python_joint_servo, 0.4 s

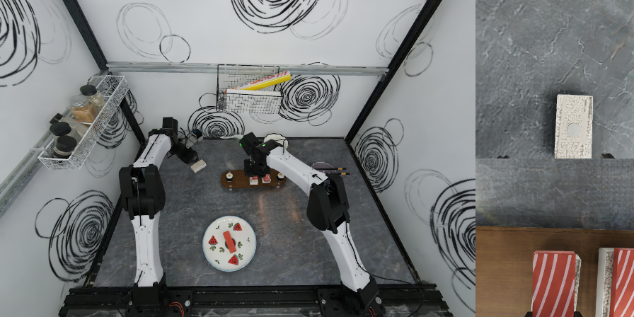R joints 34 137 126 -60 9 29, 461 -20 82, 34 4 -94, 7 -100 -2, 24. L joints 2 137 122 -52 19 44, 557 264 84, 38 -33 -86, -71 -70 -5, 58. Camera -57 67 800, 64 -2 -77, -1 -100 1
right.servo_j([0.589, 2.398, 2.191, -1.047, 0.152, 0.509])
right.gripper.move(0.024)
left.servo_j([0.036, 2.396, 2.136, -0.907, 0.339, 0.772])
left.gripper.move(0.058)

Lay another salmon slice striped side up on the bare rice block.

right.servo_j([0.587, 2.429, 2.187, -1.022, 0.160, 0.508])
right.gripper.move(0.013)
left.servo_j([0.036, 2.409, 2.140, -0.942, 0.367, 0.791])
